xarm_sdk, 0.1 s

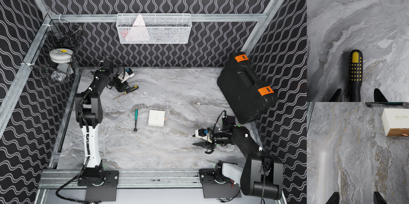R 168 -193 86, 13 82 -56, 99 -13 3, 42. L 533 185 74, 29 -56 -78, -86 -51 4, 41. Camera -109 36 947, 51 -1 -86, -2 -100 0
right.set_servo_cartesian([167.6, -192.7, 86.2, 177.2, -55.7, 84.6])
right.set_gripper_position(385)
left.set_servo_cartesian([532.9, 184.6, 73.8, 176.8, -38.8, -57.2])
left.set_gripper_position(374)

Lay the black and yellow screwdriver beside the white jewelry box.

right.set_servo_cartesian([160.1, -188.7, 88.7, 181.2, -57.9, 82.0])
right.set_gripper_position(389)
left.set_servo_cartesian([531.3, 184.5, 57.7, 174.9, -39.0, -56.9])
left.set_gripper_position(388)
